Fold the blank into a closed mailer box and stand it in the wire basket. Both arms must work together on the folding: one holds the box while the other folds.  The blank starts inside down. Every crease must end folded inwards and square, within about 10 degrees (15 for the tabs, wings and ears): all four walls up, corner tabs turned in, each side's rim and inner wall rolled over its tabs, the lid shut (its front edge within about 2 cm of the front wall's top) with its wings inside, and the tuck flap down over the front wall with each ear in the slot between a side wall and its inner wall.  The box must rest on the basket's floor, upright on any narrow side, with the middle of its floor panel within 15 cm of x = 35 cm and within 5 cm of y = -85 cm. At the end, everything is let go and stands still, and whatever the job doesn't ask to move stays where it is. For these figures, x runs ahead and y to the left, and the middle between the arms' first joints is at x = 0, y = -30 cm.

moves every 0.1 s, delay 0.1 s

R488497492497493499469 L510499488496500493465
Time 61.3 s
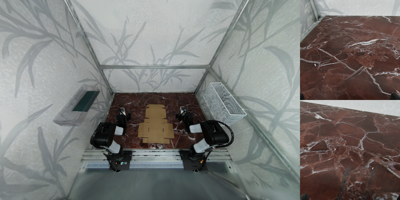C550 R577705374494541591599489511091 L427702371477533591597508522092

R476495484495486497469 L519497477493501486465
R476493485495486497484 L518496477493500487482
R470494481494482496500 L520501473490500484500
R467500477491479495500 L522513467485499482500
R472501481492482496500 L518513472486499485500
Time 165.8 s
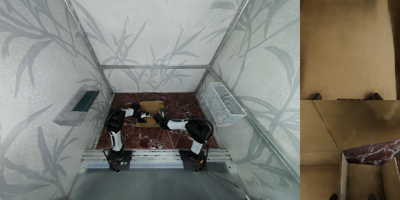C550 R523707363501566575600500498031 L487720358568573502501501400055

R511469481493500499500 L496506497498499503500
R516484473490500498500 L496506497498499503500
R516496474489500497500 L496506497498499503500
R513504476489500497500 L496506497498499503500
R511508478489500496500 L496506497498499503500
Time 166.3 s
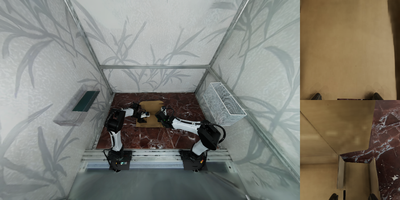C550 R527698358500570571600502498031 L487720358568573502501501400055

R510508481491500497500 L496506497498499503500
R509507483492500497500 L496506497498499503500
R508506485493500497500 L496506497498499503500
R508505485494500498500 L496506497498499503500
R508505486494500498500 L496506497498499503500
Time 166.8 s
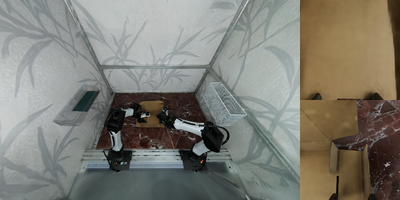C550 R530698353501575566600501498031 L487720358568573502501501400055

R507504487495500498500 L496506497498499503500
R504504491496500498500 L496506497498499503500
R503505493497500497500 L496506497498499503500
R502506494497500497500 L496506497498499503500
R502505494497500497500 L496506497498499503500
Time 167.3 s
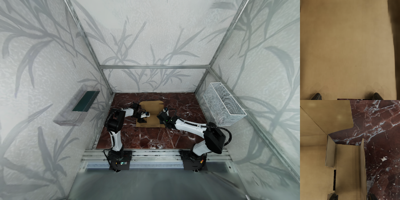C550 R531698351500576564600501498031 L487720358568573502501501400055

R502505495498500498500 L496506497498499503500
R501504496 L496506497498499503500
R500503497 L496506497498499503500
R500503498 L496506497498499503500
R500503499 L496506497498499503500
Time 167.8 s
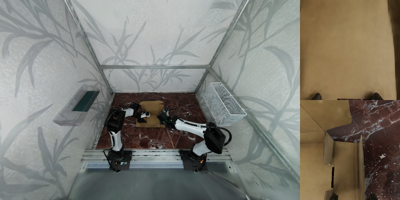C550 R531699350501577563600500498031 L487720358568573502501501400055

R500502499 L496506497498499503500
L496506497498499503500
L496506497498499503500
L496506497498499503500
L496506497498499503500
R509509507498500499508 L496506497498499503500
R517516512496500499508 L496506497498499503500
R516515513496499500505 L496506497498499503500
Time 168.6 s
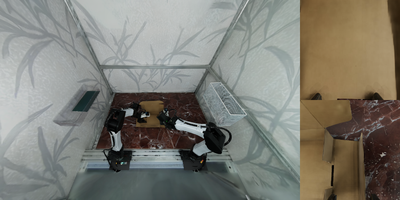C550 R533701350502579562600499497038 L487720358568573502501501400055

R509517510 L496506497498499503500
R498516506500497501500 L496506497498499503500
R495513505501497501500 L496506497498499503500
R495512505 L496506497498499503500
R494509506502498502500 L496506497498499503500
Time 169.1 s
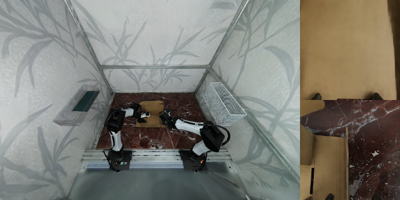C550 R537708352504580559600498496038 L487720358568573502501501400055

R495510506501498502500 L496506497498499503500
R495510505 L496506497498499503500
R496509505 L496506497498499503500
R496505505 L496506497498499503500
R496505505 L496506497498499503500
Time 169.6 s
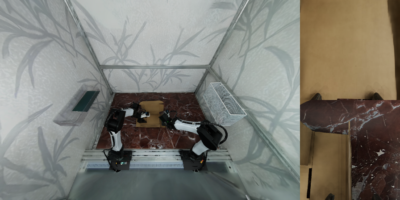C550 R536712352503581559600499497038 L487720358568573502501501400055

R494505505 L496506497498499503500
R495506504 L496506497498499503500
R496504503 L496506497498499503500
R496502503 L496506497498499503500
R496500503 L496506497498499503500
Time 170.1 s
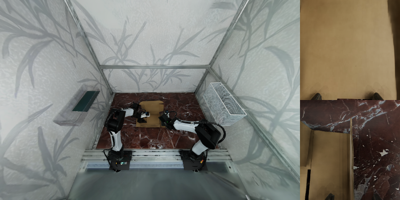C550 R536713352503581559600499497038 L487720358568573502501501400055

R496500503 L496506497498499503500
R497501503 L496506497498499503500
R497500503 L496506497498499503500
R497500502 L496506497498499503500
R498500502 L496506497498499503500
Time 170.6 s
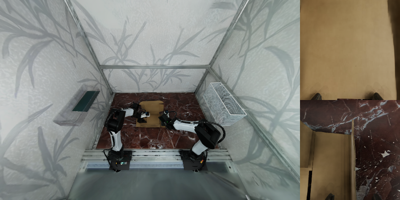C550 R535714353502580560600499497038 L487720358568573502501501400055

L496506497498499503500
L496506497498499503500
L496506497498499503500
L496506497498499503500
R500499500500500500495 L496506497498499503500
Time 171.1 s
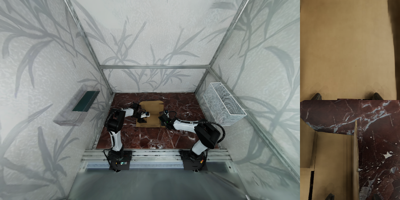C550 R535714353501580560600500499038 L487720358568573502501501400055

R500499500501500500495 L496506497498499503500
R501499500501501500494 L496506497498499503500
R500499500500501500494 L496506497498499503500
R501500500500501500494 L496506497498499503500
R501500500500501500494 L496506497498499503500
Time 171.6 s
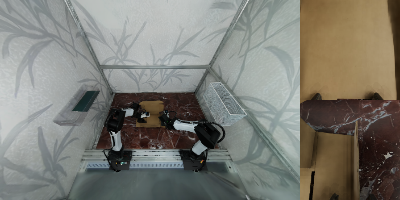C550 R535714353501580560600500499028 L487720358568573502501501400055

R501500500500500500494 L496506497498499503500
R501500500500500500494 L496506497498499503500
R501500500500500500494 L496506497498499503500
R501500500500500500494 L496506497498499503500
R501500500500500500494 L496506497498499503500
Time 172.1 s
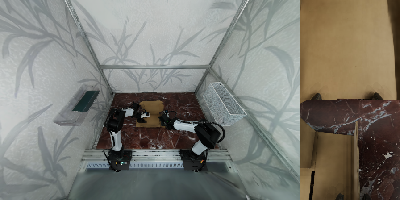C550 R535714353501580560600500499016 L487720358568573502501501400055

R501500500500500500494 L496506497498499503500
R501500500500500500495 L496506497498499503500
R500500500500500500495 L496506497498499503500
R500500500500500500495 L496506497498499503500
R500500499500500500495 L496506497498499503500
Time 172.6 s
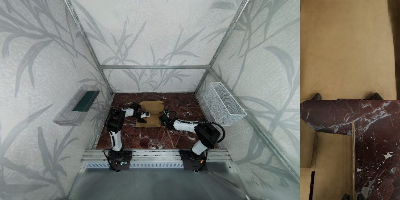C550 R535714353502580560600499498003 L487720358568573502501501400055

L496506497498499503500
L496506497498499503500
L496506497498499503500
L496506497498499503500
R499500500500500501507 L496506497498499503500
L496506497498499503500
L496506497498499503500
L496506497498499503500
L496506497498499503500
L496506497498499503500
L496506497498499503500
L496506497498499503500
L496508497498499503500
R500499500 L496511497498499503500
R499493500 L496511497498499503500
R498486500 L496511497498499503500
R495480500 L496511497498499503500
